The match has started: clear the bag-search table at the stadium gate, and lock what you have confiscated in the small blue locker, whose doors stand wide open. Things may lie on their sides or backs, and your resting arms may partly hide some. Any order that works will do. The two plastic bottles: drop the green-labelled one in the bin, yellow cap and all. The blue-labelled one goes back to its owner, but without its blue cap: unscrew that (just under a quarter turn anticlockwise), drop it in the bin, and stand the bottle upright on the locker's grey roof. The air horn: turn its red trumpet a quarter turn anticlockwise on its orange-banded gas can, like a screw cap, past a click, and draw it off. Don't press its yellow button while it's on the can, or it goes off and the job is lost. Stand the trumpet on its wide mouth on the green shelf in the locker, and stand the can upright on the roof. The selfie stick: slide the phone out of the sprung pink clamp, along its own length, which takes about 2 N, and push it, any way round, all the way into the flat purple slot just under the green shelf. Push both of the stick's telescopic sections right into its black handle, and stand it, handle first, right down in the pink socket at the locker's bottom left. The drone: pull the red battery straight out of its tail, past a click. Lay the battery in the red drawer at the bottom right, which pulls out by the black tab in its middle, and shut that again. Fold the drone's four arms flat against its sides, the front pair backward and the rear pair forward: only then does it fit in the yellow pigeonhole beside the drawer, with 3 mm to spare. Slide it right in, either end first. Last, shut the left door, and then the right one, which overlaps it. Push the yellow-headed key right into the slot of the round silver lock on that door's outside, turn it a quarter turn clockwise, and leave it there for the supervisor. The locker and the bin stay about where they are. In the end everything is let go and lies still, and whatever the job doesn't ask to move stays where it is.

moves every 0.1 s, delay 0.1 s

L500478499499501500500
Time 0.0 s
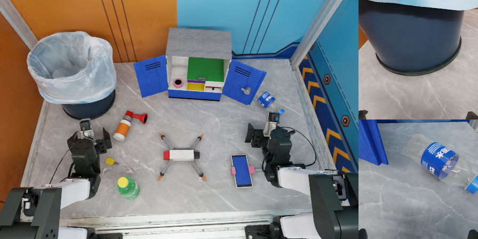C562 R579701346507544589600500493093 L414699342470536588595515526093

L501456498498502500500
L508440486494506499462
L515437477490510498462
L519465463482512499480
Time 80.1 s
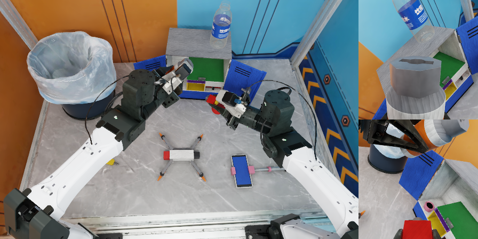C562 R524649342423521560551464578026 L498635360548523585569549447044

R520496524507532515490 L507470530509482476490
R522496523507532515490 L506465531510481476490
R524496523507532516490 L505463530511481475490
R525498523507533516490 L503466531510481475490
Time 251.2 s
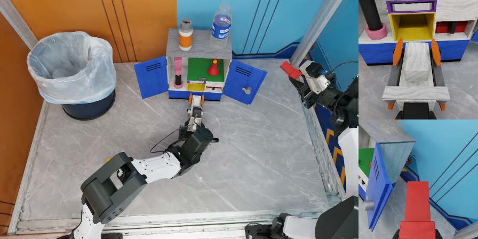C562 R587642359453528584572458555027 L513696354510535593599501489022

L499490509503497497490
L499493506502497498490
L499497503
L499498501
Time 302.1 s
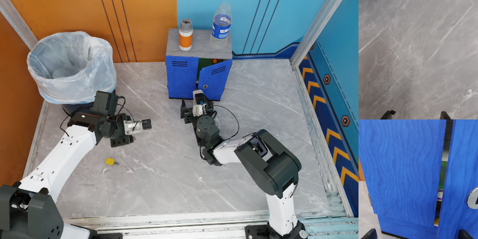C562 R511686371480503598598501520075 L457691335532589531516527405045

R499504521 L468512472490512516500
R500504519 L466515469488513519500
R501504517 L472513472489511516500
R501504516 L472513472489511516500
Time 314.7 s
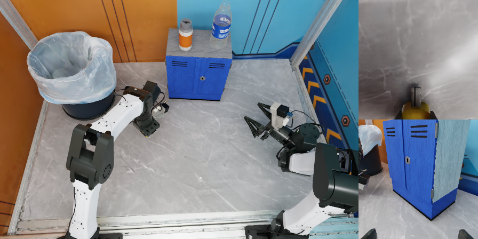C562 R564679350430499571571502570075 L467716347499600500571501430024

L499499500500500501519
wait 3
L498488500503499497500
L496477501507499493500
L493476499512499488500
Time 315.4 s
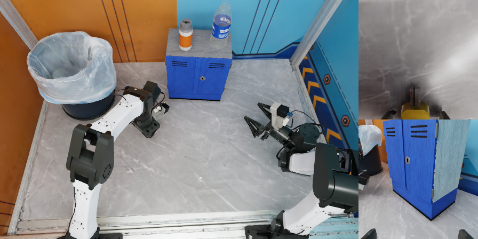C562 R564679350430499571571502570075 L467717347499600500571501430044

L495473499517500483500
L496473505522500479500
L499474512525501476500
L502477515527502475500
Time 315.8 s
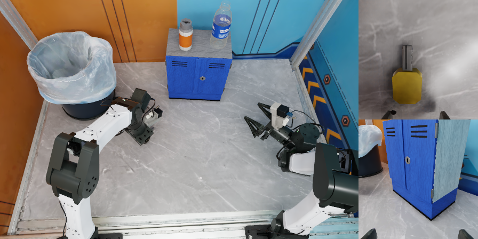C562 R564679350430499571571502570075 L462715340509599508573499432044

L504478516527503475500
L505478517528503475500
L506476518529503475500
L505474518530504475500
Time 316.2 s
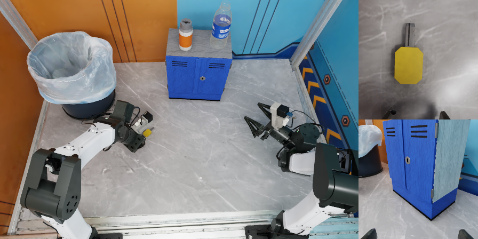C562 R564679350430499571571502570075 L459716337526593524574496433044

L505472518531504475500
L504472517531504476500
L503472515531504476500
L502472514530504478500
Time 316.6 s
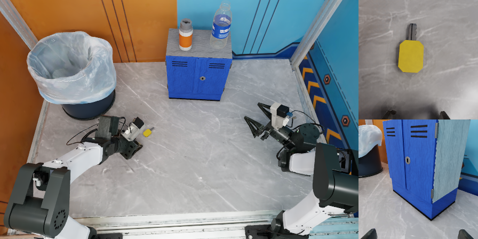C562 R564679350430499571571502570075 L458716336543580541574495433044

L501473513528503480500
L501473512525503483500
L500473511523503484500
L500473510523503484500
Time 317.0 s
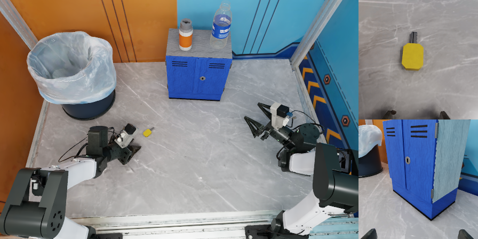C562 R564679350430499571571502570075 L456715335555564554573495432044

L500474509523503484500
L502475509520503488500
L504474511517503492500
L504474511514503495500
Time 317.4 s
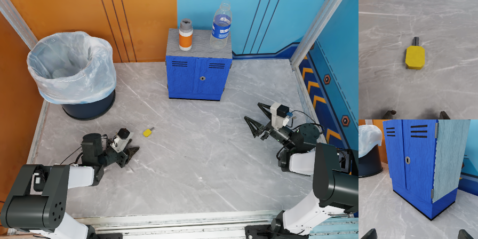C562 R564679350430499571571502570075 L455715335560552560573494432044

L503477510512503496500
L502481507510503497500
L502482507510503497500
L501484506509502498500
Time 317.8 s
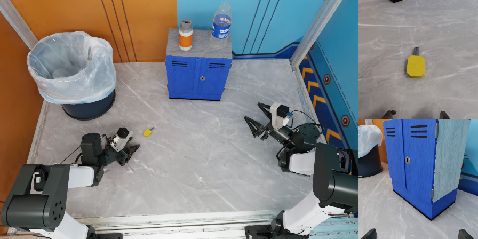C562 R564679350430499571571502570075 L456712336562547562572496431044

L501488504507501499500
L501492502504501499500
L500495501
L500497501
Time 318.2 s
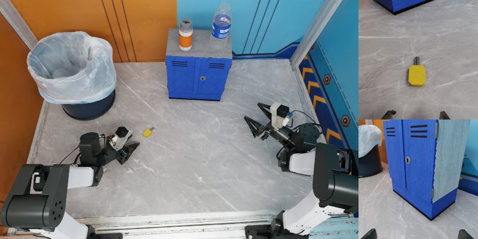C562 R564679350430499571571502570075 L456709337564543564571499429044

L499498501
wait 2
L507503506
L514506511
L519510517
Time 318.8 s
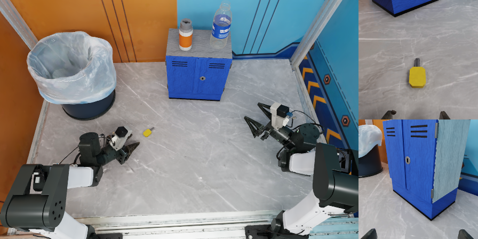C562 R564679350430499571571502570075 L456709338565542564571499429044

L520513521
L512509519501497501500
L508506518502496501500
L507505518502496501500
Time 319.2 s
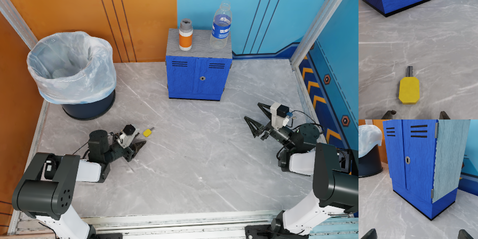C562 R564679350430499571571502570075 L462712341566542562569498428044

L506505516501496502500
L506506515500497502500
L505506514500497501500
L505508514500497501500
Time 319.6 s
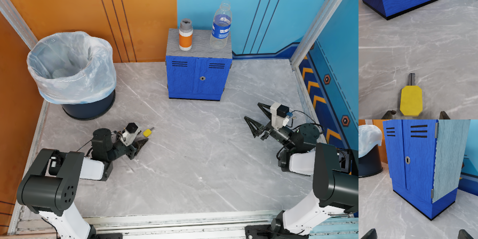C562 R564679350430499571571502570075 L464712343565541563570499428044

L506510512500497501500
L507508512500497501500
L507507513
L505505513
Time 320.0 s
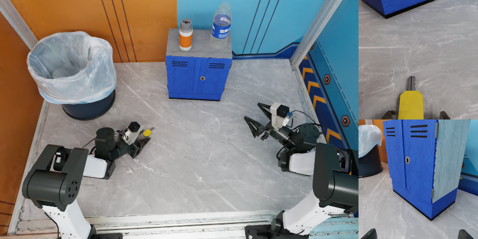C562 R564679350430499571571502570075 L466714345565542563570499429044

L503505511501497502500
L501505509
L501505508
L501505507
